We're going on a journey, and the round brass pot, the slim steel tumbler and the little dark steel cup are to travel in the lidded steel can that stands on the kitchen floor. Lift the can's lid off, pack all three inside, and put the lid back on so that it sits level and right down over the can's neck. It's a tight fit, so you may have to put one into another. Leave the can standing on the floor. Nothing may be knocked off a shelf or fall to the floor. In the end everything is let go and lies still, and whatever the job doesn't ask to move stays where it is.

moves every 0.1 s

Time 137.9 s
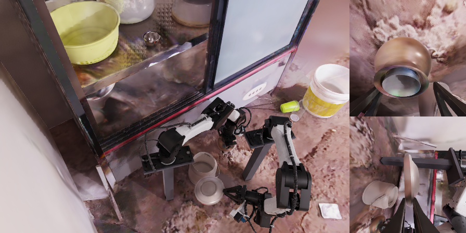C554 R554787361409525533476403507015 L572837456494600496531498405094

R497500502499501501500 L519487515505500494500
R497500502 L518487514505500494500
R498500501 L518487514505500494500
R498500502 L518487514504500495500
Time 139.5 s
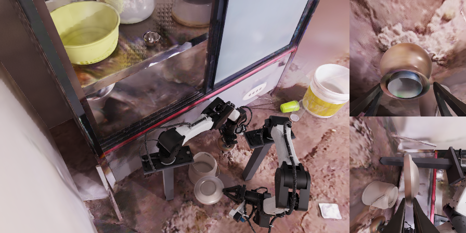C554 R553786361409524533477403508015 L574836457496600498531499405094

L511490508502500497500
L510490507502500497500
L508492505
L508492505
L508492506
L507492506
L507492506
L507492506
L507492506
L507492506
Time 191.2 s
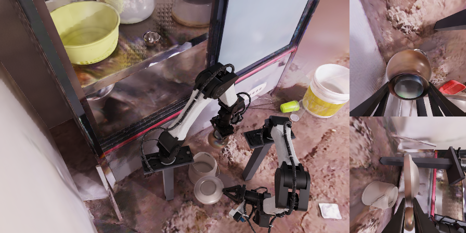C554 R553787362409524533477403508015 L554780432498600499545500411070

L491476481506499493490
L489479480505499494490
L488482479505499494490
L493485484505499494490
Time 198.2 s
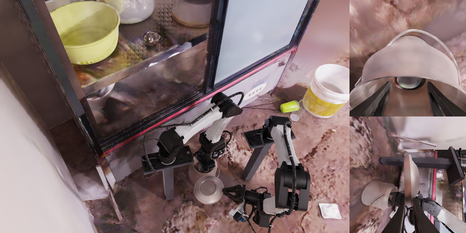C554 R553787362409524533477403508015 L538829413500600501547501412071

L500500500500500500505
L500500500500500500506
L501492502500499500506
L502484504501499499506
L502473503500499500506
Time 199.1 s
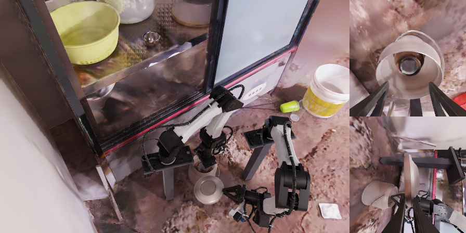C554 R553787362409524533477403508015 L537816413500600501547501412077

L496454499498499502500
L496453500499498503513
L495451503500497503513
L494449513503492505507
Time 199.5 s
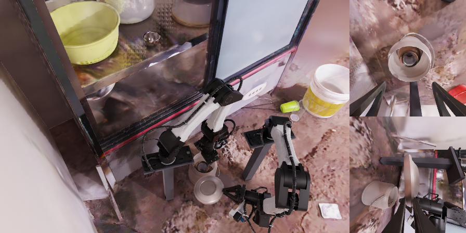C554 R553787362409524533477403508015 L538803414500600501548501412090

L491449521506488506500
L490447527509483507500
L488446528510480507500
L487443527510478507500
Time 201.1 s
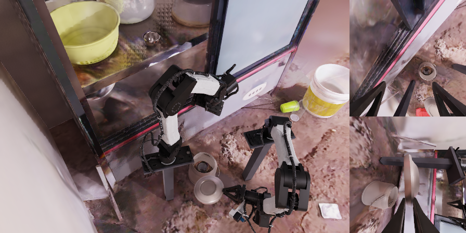C554 R553787362409524533477403508015 L529729441483588545593529478090

L467422510516480499500
L465423510516480498500
L463423508515480498500
L459425507515479498500
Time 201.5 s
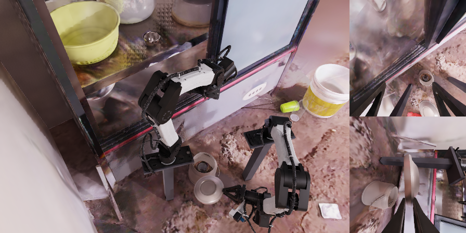C554 R553787362409524533477403508015 L523707445479582553597525500090

L458425506515479498500
L455426504515479498500
L453427502515480498500
L450428501515479499500
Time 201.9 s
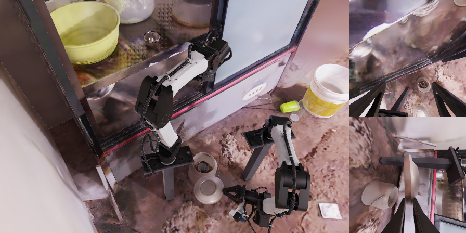C554 R553787362409524533477403508015 L512687449471577558596519522090

L449429501516479500500
L449433504515479501500
L449438506514478503500
L449443512513478504500
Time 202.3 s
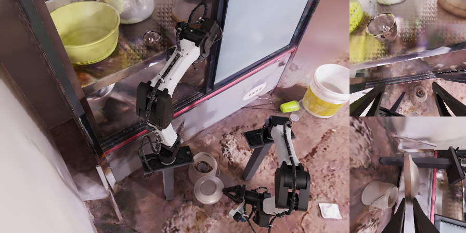C554 R553787362409524533477403508015 L499668452460569560589512545090

L451449518512479505500
L451453525513480505500
L452451529515482504500
L469463520512489503500
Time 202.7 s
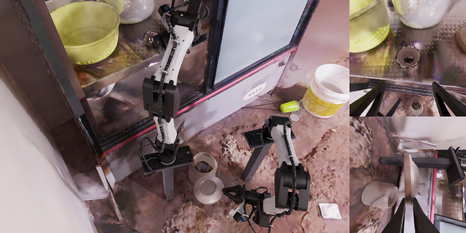C554 R553787362409524533477403508015 L484656461447563557576507564090

L487474512510496502500
L501484504507502501500
L504486502507503500500
L504487501506502500500
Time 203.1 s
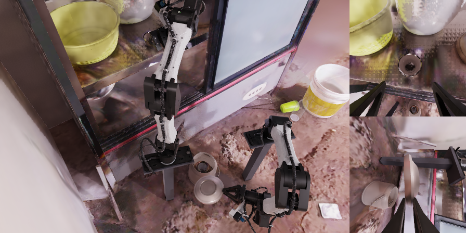C554 R553787362409524533477403508015 L483654463446561558575505566090

L503488500506502500500
L502488500505502500500
L501488500505501500500
L501488499505501500500
L501488499505501500500
L501488499505501500500
L501488499505501500500
L501488499505501500500
L500488499505501500500
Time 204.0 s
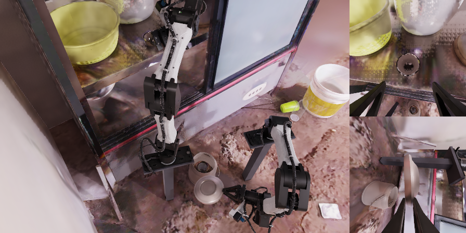C554 R553787362409524533477403508015 L484654463446561559576504565090

L499489499505501500500
L499490498504501500500
L498490497504500500500
L498492496
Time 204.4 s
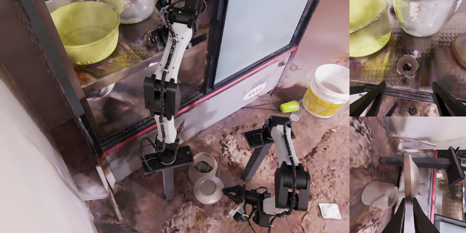C554 R553787362409524533477403508015 L484653464447560560576503565090

L498492497
L498492497
L498492496
L498492496
L498492496
L498492496
L498492496
L498493497
L498495498
L498497500
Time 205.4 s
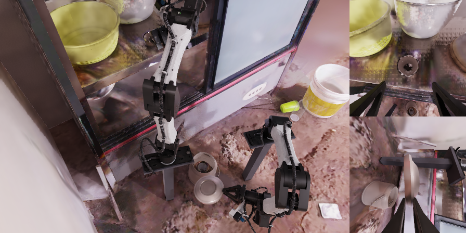C554 R553787362409524533477403508015 L484652463447559561576501565090

hold
hold
L493504509499500503500
L487508517499501504500
L484516523499501503500
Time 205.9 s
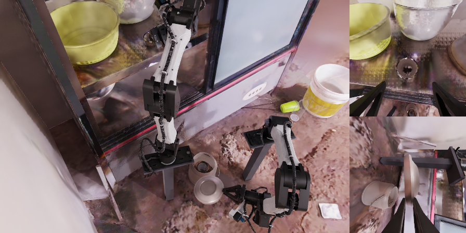C554 R553787362409524533477403508015 L482651465446557562576501565090

L481525525
L484527524
L488525523498503498500
L491522520498503498500
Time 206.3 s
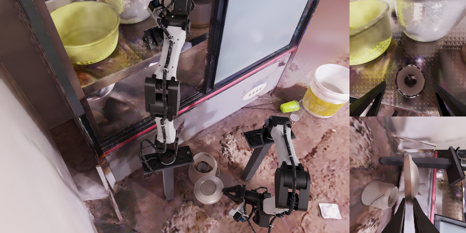C554 R553787362409524533477403508015 L476657470444556561575504566090

L493520516498503498500
L495522514497502498500
L496523512496502498500
L496522510496501498500
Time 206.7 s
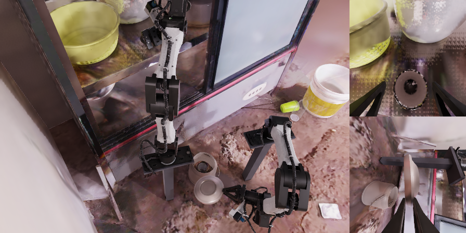C554 R553787362409524533477403508015 L473659472444556561575504566090

L501517508497502497500
L506512506499503496500
L506512505499503496500
L505512505498502496500
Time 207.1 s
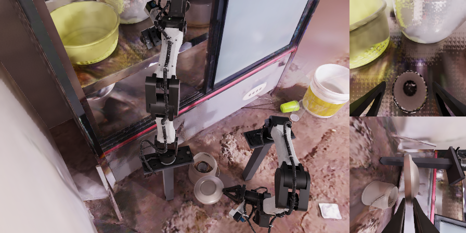C554 R553787362409524533477403508015 L473659473444556562575503566090

L504512504498502496500
L504512503498502497500
L504512503498502497500
L504512503498502497500
L503512503498501497500
L503512503498501497500
L503512503498501497500
L503512503498501497500
L503512503498501497500
L503511503498501497500
L502509503498501497500
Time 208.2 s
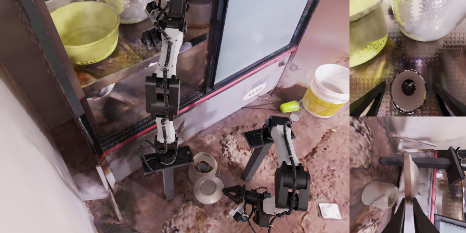C554 R553787362409524533477403508015 L474661473446557562576502565090

L502506503
L501505502
L500505502
L500504502
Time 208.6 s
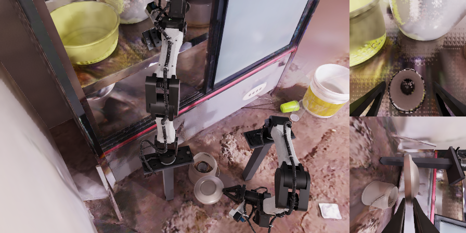C554 R553787362409524533477403508015 L475661473447558562577501564090

L500504502
L500504502
L500504502
L500504502
L500504502
L499504501
L499504501
L499504501
L494505498498499502500
L488506495497498503500
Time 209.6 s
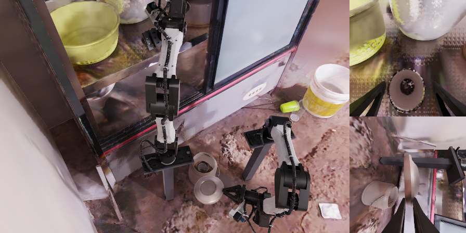C554 R553787362409524533477403508015 L475662473447558562577501564090

L489506495497498503500
L491501496498499502500
L498497499500501501500
L502496500501501500500
L502496500501501500495
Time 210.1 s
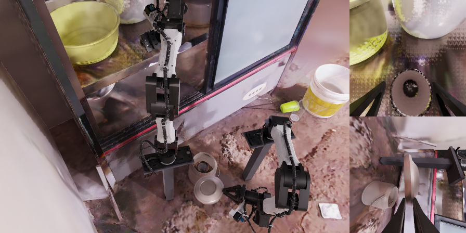C554 R553787362409524533477403508015 L473663473446559560576502565089

L502496500501501501495
L501496500501501501490
L501496500501501501490
L500496500501501501490
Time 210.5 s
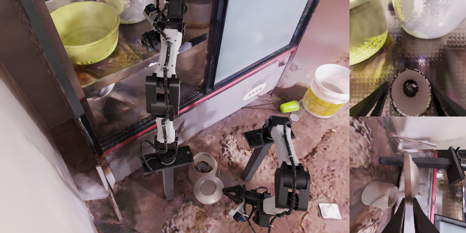C554 R553787362409524533477403508015 L473663473446559560576502565076

L501496500501501501490
L501496500501501501490
L501496500501501501490
L500496500501501501490
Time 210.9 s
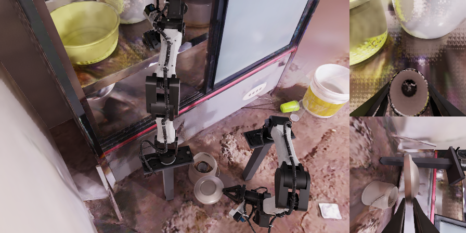C554 R553787362409524533477403508015 L473663473446559560576502565066

L500496500501501501490
L500496500501501501495
L501496500501501501495
L497492495500499502495
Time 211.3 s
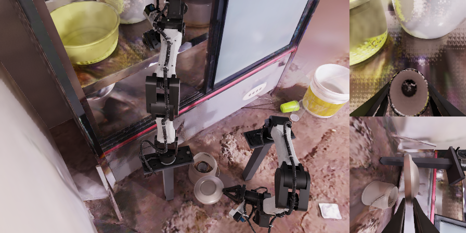C554 R553787362409524533477403508015 L473663473446559560576502565065

L492488489498497503505
L495481484498496503500
L501475479499496503500
L506472473500495504500
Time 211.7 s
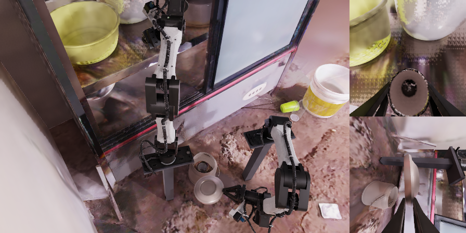C554 R553787362409524533477403508015 L474659470446559560575503566065

L511474467500495504500
L514475466501496504500
L514473467502498503500
L506478472503497503500
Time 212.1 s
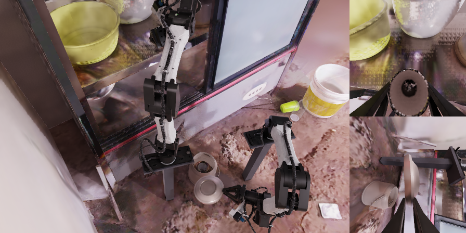C554 R553787362409524533477403508015 L482654465447559561577504563065

L497482478503496503500
L492488485502495502500
L494492491501496502500
L497493494501498501500
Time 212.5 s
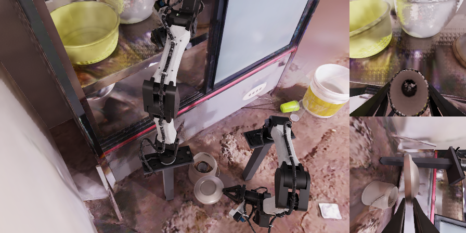C554 R553787362409524533477403508015 L482653463447559561577503564065

L499495497501498500500
L500496498501499500500
L501497499
L501497499
L501497499
L500497499
L500497499
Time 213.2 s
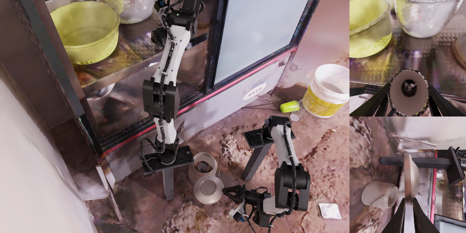C554 R553787362409524533477403508015 L483653463447559561577502564065

L500497499
L499497499
L499497499
L499497499
L499497499
L499497499
L499497499
L499497499
L498499499
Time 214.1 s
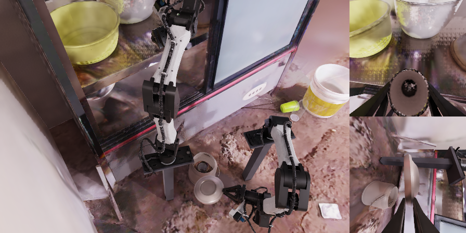C554 R553787362409524533477403508015 L483652463447558562577501564065

L498500499
L498501499
L498501499
L498501499
L498501499
hold
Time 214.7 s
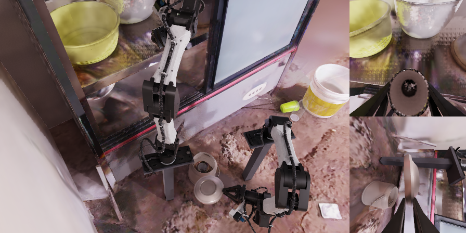C554 R553787362409524533477403508015 L483652463447558562577501564065

hold
hold
hold
hold
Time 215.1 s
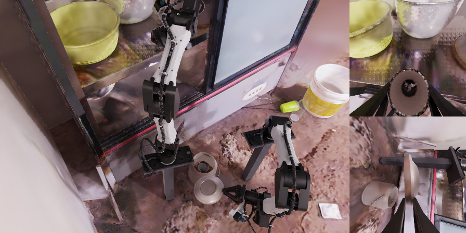C554 R553787362409524533477403508015 L483652463446558561576502565065

hold
hold
L504494487501501501500
L507488473501501502500
L507488473
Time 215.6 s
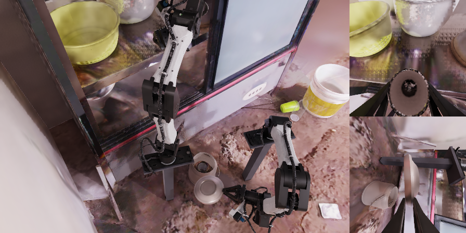C554 R553787362409524533477403508015 L486652461447558561578505563065

L512491473504506498500
L519497475506511494500
L528505477506518492500
L534510482506522490500
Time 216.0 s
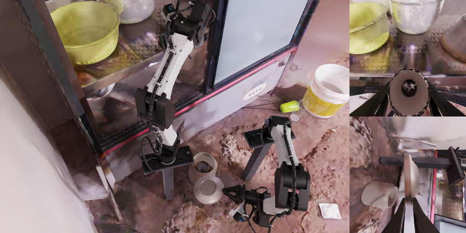C554 R553787362409524533477403508015 L491651453455557569584500554065

L538517489505524489500
L542521492504527489500
L543527496502528490500
L544529498502528491500
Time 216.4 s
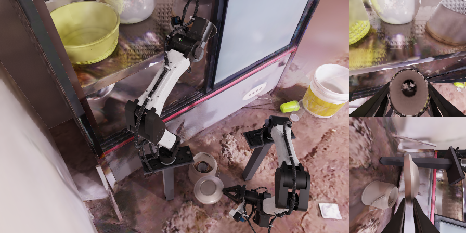C554 R553787362409524533477403508015 L500660448475559577593494535065

L535519501502522492500
L535521502501522493500
L535523503501522493500
L532525501500521494500
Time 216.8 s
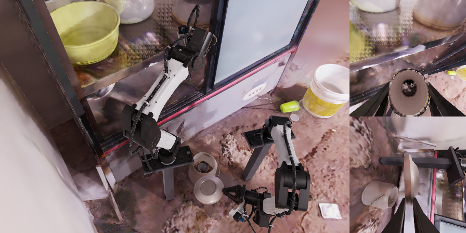C554 R553787362409524533477403508015 L508669448489562578598492520065

L531528502499520494500
L531529504499520494500
L529532504499520494500
L528534504498519495500
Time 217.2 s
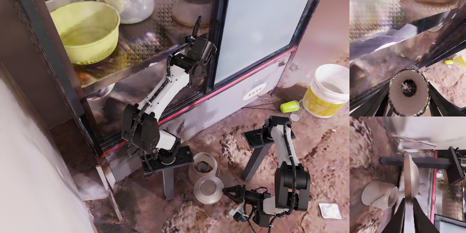C554 R553787362409524533477403508015 L514681448501567574600492506065

L527533505498519494500
L525534505497518494500
L521524505499515494500
L521526504498515495500
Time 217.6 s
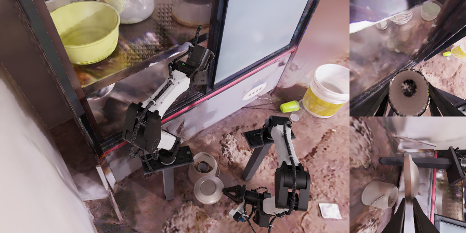C554 R553787362409524533477403508015 L518692449509572569600492496065

L522532504497515495500
L522542503494516496500
L519533502495514496500
L520531501496515495500
